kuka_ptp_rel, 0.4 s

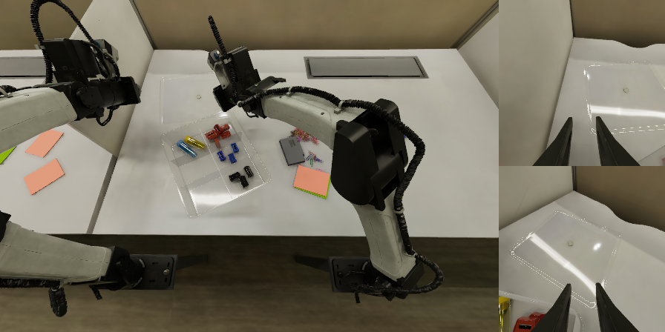R joints 39 138 115 -13 1 -2, 520 99 107, 65 49 -58, 63 -78 5, 34. L joints 6 99 68 -8 1 0, 489 364 147, 77 8 -63, 11 -99 1, 32. Camera 57 5 554, 41 1 -91, 1 -100 -1

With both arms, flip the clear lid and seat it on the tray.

R: PTP_REL {A1 -3.44, A2 2.62, A3 0.34, A4 3.96, A5 0.14, A6 1.07}
R: GRIP(32.8)
L: PTP_REL {A1 -0.59, A2 9.47, A3 2.62, A4 10.03, A5 -1.68, A6 -1.26}
L: GRIP(31.7)
